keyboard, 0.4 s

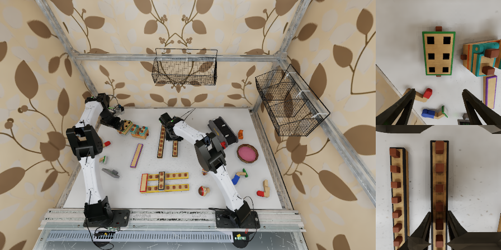R -80 819 553, -1 93 36, 100 1 1, 31. L -456 775 606, 5 99 11, 92 -1 -38, 89. Camera 867, 0 78 63, 100 0 0

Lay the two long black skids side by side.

R> x25 L> f3
